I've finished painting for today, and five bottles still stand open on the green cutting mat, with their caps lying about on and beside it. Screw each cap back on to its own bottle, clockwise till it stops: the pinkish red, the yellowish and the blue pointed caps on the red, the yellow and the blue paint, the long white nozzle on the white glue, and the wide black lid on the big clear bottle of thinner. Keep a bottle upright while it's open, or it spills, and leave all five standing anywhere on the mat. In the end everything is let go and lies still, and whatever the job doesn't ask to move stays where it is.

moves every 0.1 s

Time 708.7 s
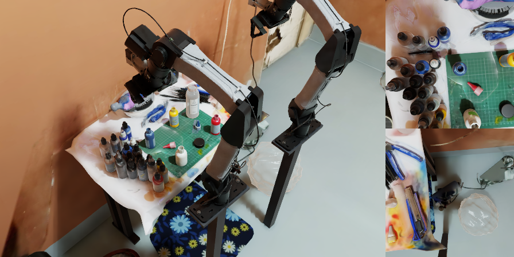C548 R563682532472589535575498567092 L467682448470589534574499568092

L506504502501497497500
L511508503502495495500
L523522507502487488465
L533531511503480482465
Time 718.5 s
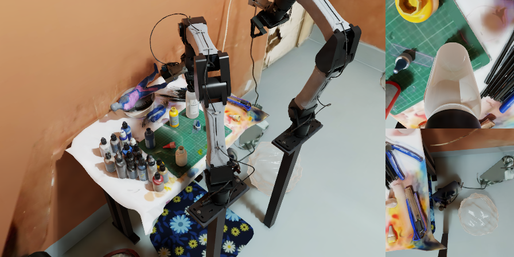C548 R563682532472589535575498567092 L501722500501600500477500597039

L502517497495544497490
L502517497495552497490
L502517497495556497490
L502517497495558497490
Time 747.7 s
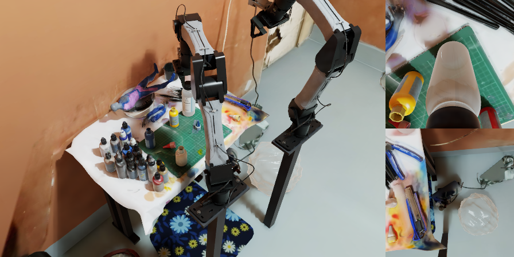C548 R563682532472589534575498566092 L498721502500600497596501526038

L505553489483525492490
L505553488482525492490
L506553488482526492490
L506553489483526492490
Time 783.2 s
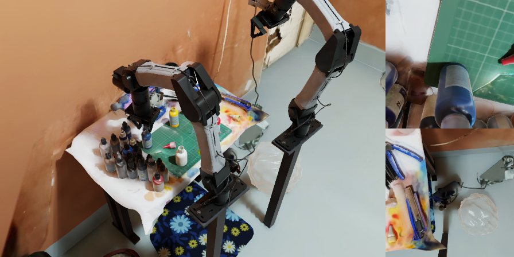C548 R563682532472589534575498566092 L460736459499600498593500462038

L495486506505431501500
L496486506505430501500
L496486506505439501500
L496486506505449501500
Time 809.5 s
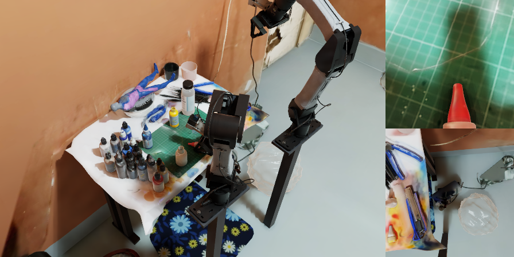C548 R563682532472589534575498566092 L505754458441577524540502592039

L502467513495500492500
L501459517488500486500
L497464515478500473500
L498471514472500462500
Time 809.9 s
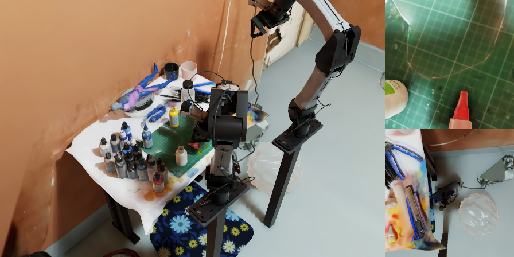C548 R563682532472589534575498566092 L502742458452588502535517592039

L500478513475502450500
L505481514482502442500
L508482515495500440500
L509484519505498441500
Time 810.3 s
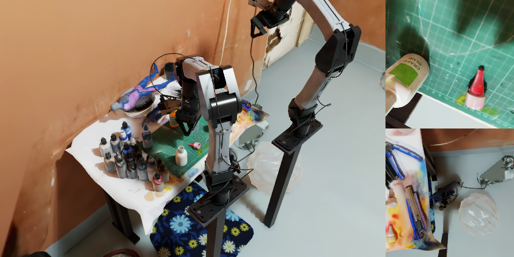C548 R563682532472589534575498566092 L498736457506597475538521590039

L513497514509498453500
L516509511511498464500
L516512508509500478500
L513511506506500487500
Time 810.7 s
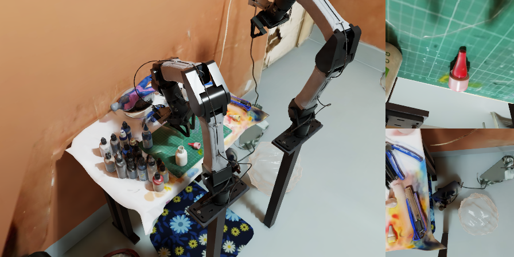C548 R563682532472589534575498566092 L500737459536591480539504592039

L510507504504500492500
L508504503502499495500
L506502502501499496500
L505502502501499497500
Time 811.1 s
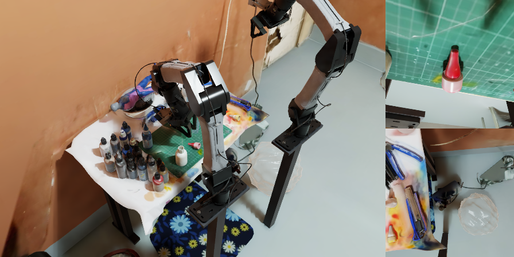C548 R563682532472589534575498566092 L501739459540590482540500592039

L505502501501499497500
L505502501501499497500
L505502502501499497500
L504502502501499497500
L504502502501499497500
L504502502501499497500
L504502502501499497500
L504502502501499497500
L504502501
L502501500
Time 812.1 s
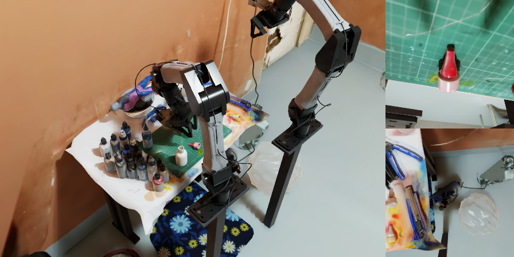C548 R563682532472589534575498566092 L502739460542589483539499592039

hold
hold
hold
L502504499500501500500
L503508499500503500500
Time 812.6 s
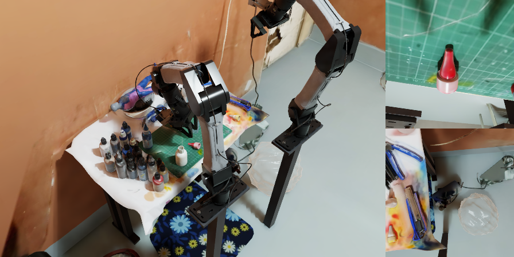C548 R563682532472589534575498566092 L503740460542589484539498592039

L506518496500505500500
L507525495499506500500
L508527493498506499500
L509526493498506500500
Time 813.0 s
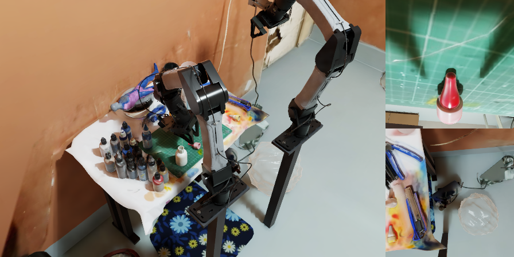C548 R563682532472589534575498566092 L504748459542589483542498591039

L507520494499504501500
L506514495498502501500
L503509497
L502506498
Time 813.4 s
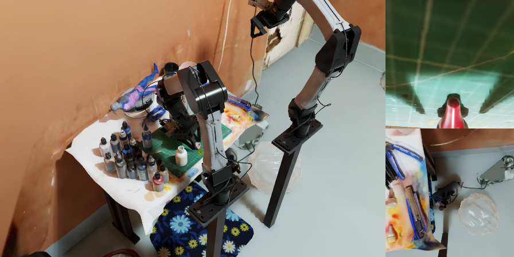C548 R563682532472589534575498566092 L506753457543589481544498590039

L501503499
L500502499
hold
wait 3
L500500499500501501470
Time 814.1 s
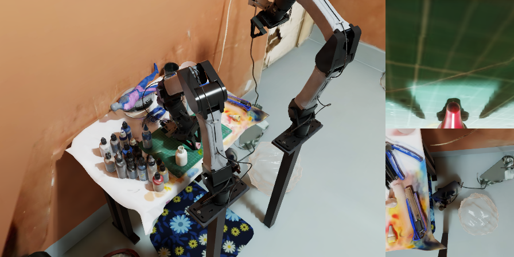C548 R563682532472589534575498566092 L506754457543589481544498590031

L500500499500501501470
L500500499500501501486
L499499500500500501489
L499499500500500501489
L499499500500500501489
L496489506502500502490
L493478511505500503490
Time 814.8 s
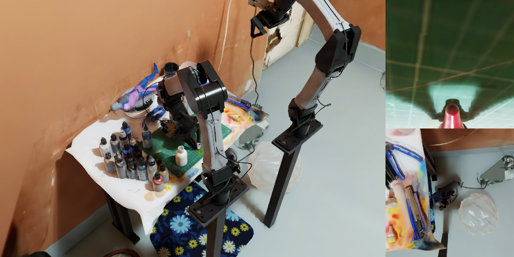C548 R563682532472589534575498566092 L506753457543588480544499590021

L494466511503501507490
L494456513503502512490
L496465506499506525490
L497478500496508536490
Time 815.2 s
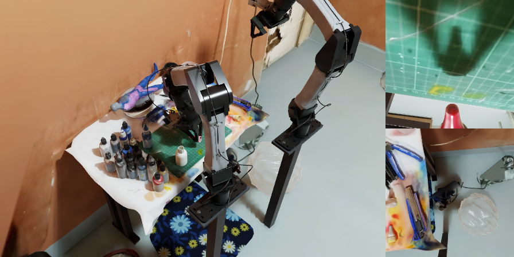C548 R563682532472589534575498566092 L508745458530592475551507586021

L495489496498507547490
L490496495503505555490
L486496495513502558490
L482494497522501559490
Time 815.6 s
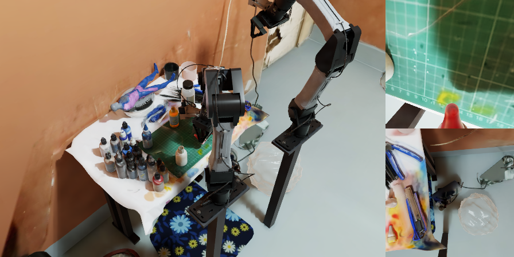C548 R563682532472589534575498566092 L510747456478595478554531579021

L481491499532499554490
L481488502540499550490
L482486504546499543490
L484485505550500538490
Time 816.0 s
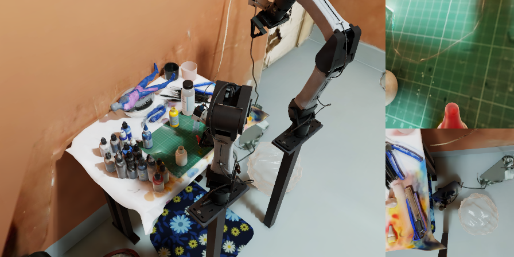C548 R563682532472589534575498566092 L509750456441580509547526584021

L485489504544500528490
L487493504537500521490
L489494504524499514490
L492495502513498510490
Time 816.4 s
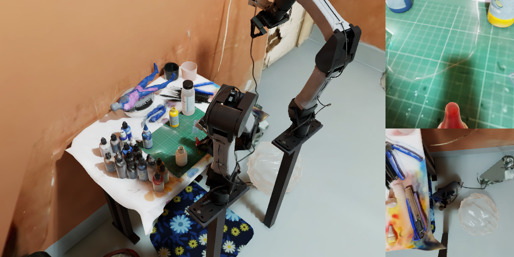C548 R563682532472589534575498566092 L506751457426556537547503588021

L494494502507498507490
L495493502505499505490
L496493502504499503490
L497494501503500503490
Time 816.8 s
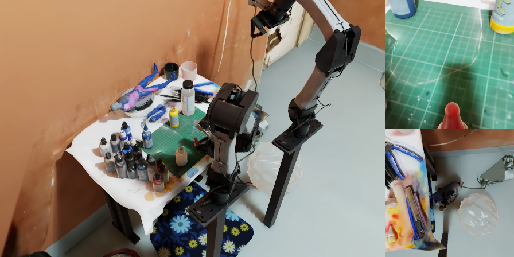C548 R563682532472589534575498566092 L505751457423552538545502589021

L498494502503500502490
L498494502503500502490
L498494502503500502490
L498494502503500502490
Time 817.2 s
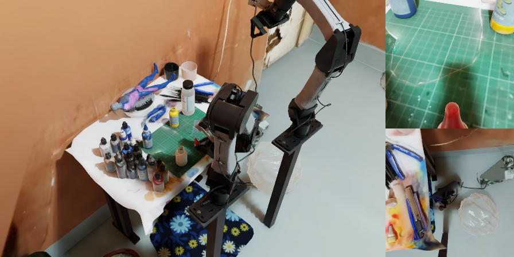C548 R563682532472589534575498566092 L505751457423552538545502589021

L498493502503500502490
L498493503503500502490
L499493503503500502490
L499493503503500502490
L499493503503500502490
L498493502503500502490
L498493502503500502490
L499494502502500502490
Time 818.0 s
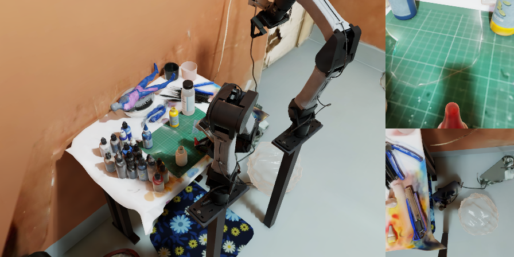C548 R563682532472589534575498566092 L505751457423551538545502589021

L499494502
L499495503
L499495503
L499495502
L499495502
L499495502
L499495502
L500495502
L500495502
L500495503
L500496503
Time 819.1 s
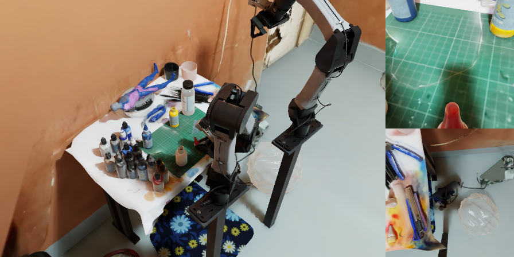C548 R563682532472589534575498566092 L505751457423550539545502589021

L500496503
L499498503
L498500504502500501490
L498503503502500502490
L497506501500500503490
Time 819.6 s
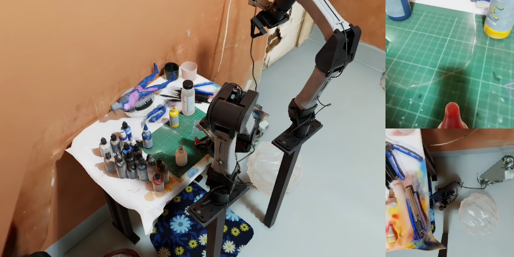C548 R563682532472589534575498566092 L505751459423550541546498589021

L496506499499500503490
L497504499
L497501499
L498500499500499502490
